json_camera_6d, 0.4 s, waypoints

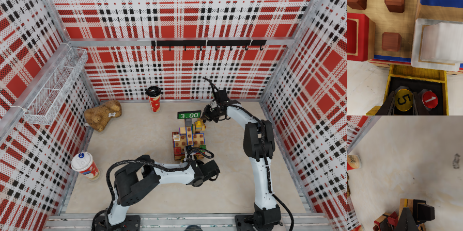R 174 10 1065, -52 24 82, 77 55 33, 0. L 71 242 889, -11 -7 99, 99 -13 10, 24. Camera 899, -1 -64 -77
{"right": {"position": [0.174, 0.010, 1.065], "rotation": [0.376, -0.799, 0.470, 0.766, 0.553, 0.328], "gripper": 0.000}, "left": {"position": [0.071, 0.242, 0.889], "rotation": [-0.125, -0.989, -0.085, 0.986, -0.133, 0.100], "gripper": 0.024}}

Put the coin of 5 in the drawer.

{"right": {"position": [0.174, 0.010, 1.064], "rotation": [0.375, -0.800, 0.469, 0.766, 0.552, 0.329], "gripper": 0.000}, "left": {"position": [0.068, 0.245, 0.892], "rotation": [-0.125, -0.989, -0.084, 0.986, -0.134, 0.102], "gripper": 0.011}}
